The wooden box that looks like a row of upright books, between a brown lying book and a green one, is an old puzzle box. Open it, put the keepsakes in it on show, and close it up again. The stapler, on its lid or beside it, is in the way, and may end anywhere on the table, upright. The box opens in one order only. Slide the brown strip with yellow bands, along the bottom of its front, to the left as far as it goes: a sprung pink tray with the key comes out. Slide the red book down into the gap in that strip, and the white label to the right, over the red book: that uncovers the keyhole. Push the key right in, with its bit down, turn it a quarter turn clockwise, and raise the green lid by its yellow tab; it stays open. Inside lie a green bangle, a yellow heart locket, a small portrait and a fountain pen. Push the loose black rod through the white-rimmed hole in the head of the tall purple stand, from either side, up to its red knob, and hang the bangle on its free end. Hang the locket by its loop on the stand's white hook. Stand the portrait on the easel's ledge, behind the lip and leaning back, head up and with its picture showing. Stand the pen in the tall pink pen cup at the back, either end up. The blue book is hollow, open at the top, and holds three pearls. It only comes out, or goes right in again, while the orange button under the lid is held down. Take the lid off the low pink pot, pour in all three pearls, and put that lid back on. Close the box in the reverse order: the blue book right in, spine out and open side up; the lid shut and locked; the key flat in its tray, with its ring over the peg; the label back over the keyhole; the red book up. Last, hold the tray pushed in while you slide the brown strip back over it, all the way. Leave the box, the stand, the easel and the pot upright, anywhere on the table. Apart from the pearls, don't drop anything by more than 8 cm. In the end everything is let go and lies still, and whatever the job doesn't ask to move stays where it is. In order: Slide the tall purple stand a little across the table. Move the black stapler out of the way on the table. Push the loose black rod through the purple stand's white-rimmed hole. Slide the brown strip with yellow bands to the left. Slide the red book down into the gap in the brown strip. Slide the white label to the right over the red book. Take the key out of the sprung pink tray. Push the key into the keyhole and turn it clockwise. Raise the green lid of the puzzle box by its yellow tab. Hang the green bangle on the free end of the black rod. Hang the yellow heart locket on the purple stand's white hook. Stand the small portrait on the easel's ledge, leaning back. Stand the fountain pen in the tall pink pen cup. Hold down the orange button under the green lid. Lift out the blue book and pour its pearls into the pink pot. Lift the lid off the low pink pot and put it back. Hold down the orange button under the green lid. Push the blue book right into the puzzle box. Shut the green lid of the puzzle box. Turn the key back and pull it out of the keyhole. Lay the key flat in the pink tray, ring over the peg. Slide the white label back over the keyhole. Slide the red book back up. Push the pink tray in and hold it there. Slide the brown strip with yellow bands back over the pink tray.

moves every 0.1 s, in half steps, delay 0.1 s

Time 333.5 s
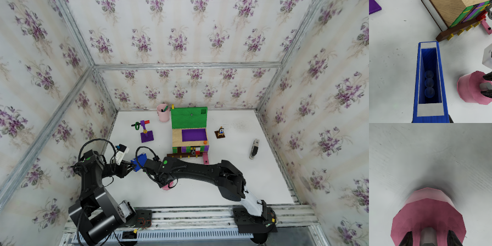C550 R479709323489598519584499555038 L439690335560565546579460454024

R497498500
R497496500500500500461
R497496500500500500461
R497496500500500500483
R496496502502500501484
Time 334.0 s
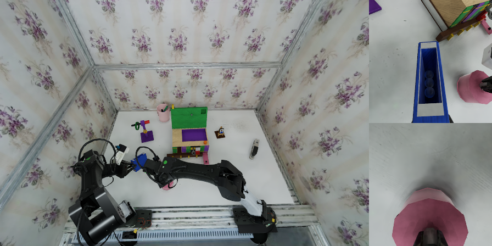C550 R479709323489597520584498555016 L439690335560565546579460454024

R496496502502500501484
R497496500502500501484
R497496500
R497496500
R497496500
R497496500
R497496500
R497496500
R497496500
R497496500
R499496502
R497496503
R497496503
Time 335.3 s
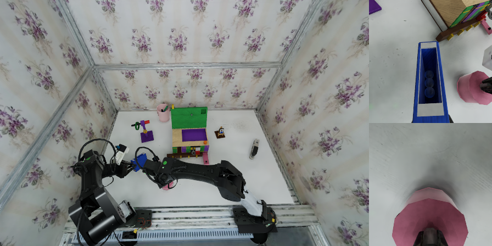C550 R479708323489597520584498555016 L439690335560565546579460454024

R497498503
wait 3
R500498503
R502494501
R502484501
